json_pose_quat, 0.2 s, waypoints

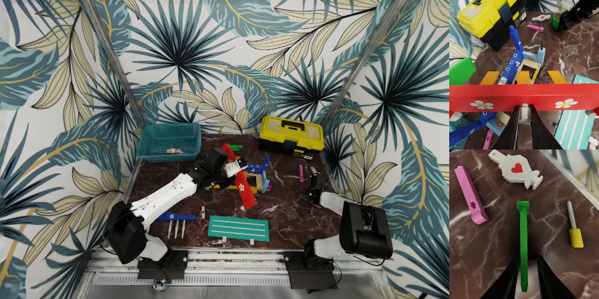R 284 -400 21, 38 -32 -87, -63 -78 1, 31. L 296 15 212, 42 -58 -70, -90 -39 -21, 17. Camera -114 68 893, 63 -1 -78, 0 -100 2
{"right": {"position": [0.284, -0.400, 0.021], "rotation": [0.092, 0.911, -0.322, 0.240], "gripper": 0.031}, "left": {"position": [0.296, 0.015, 0.212], "rotation": [0.123, 0.749, -0.538, 0.367], "gripper": 0.017}}

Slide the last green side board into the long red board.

{"right": {"position": [0.287, -0.397, 0.018], "rotation": [0.081, 0.915, -0.316, 0.240], "gripper": 0.030}, "left": {"position": [0.296, 0.016, 0.211], "rotation": [0.120, 0.751, -0.536, 0.367], "gripper": 0.000}}
